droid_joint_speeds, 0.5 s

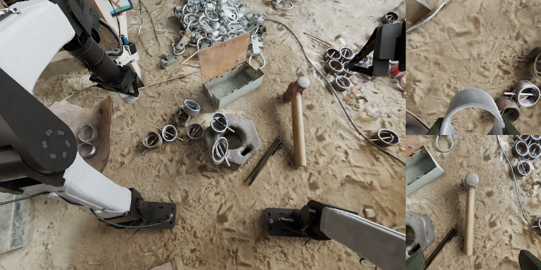R joints -12 77 98 -83 -6 -12, 280 -272 307, 49 1 -87, 2 -100 1, 92. L joints 13 104 90 -72 6 29, 349 291 130, 9 -9 -99, -28 -96 6, 53. Camera 38 26 542, 38 6 -92, 5 -100 -4

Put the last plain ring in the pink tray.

[0.00, 0.00, 0.00, 0.00, 0.00, 0.00, 0.00, 0.31, -0.22, -0.24, -0.06, -0.02, 0.18, 0.87]
